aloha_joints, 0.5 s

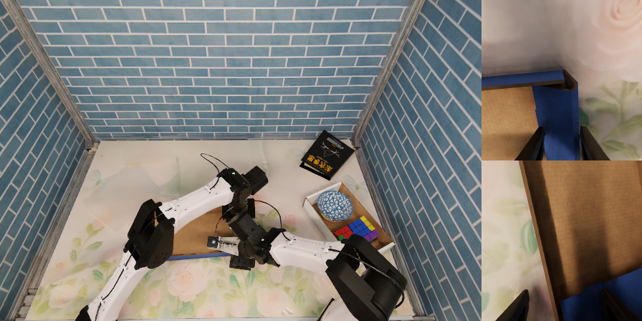R joints 47 88 42 -15 -2 -39, 232 -52 33, 31 38 -87, 95 -13 28, 69. L joints -49 140 125 -69 -4 -50, 335 -67 41, 12 -4 -99, 1 -100 5, 36. Camera -119 -62 895, 64 -1 -77, -1 -100 0
[-0.862, 2.439, 2.189, -1.209, -0.064, -0.866, 0.40, 0.813, 1.531, 0.733, -0.257, -0.029, -0.686, 0.76]

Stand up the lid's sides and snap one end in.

[-0.856, 2.527, 2.278, -1.233, -0.109, -0.893, 0.03, 0.815, 1.521, 0.737, -0.251, -0.032, -0.683, 0.74]
